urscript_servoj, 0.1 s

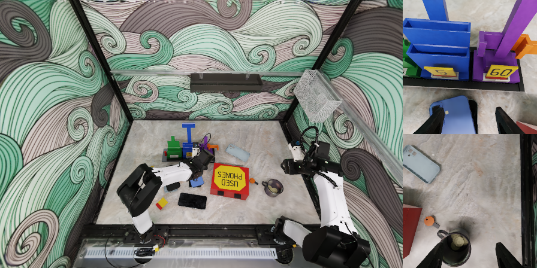R joints -20 65 59 -55 -12 -20, 266 -366 191, 52 3 -85, 6 -100 0, 59. L joints -44 100 57 -12 -31 -40, 354 77 86, 72 1 -70, 7 -100 5, 61. Camera -120 60 894, 64 0 -77, 0 -100 1
servoj([-0.3482, 1.1279, 1.0222, -0.9622, -0.2062, -0.3548]) # right
rq_move(92) # right
servoj([-0.7712, 1.7443, 0.9918, -0.2047, -0.5360, -0.6974]) # left
rq_move(87) # left

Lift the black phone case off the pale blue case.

rq_move(90) # right
servoj([-0.6254, 1.5947, 0.9527, -0.6324, -0.3026, -0.7883]) # left
rq_move(55) # left
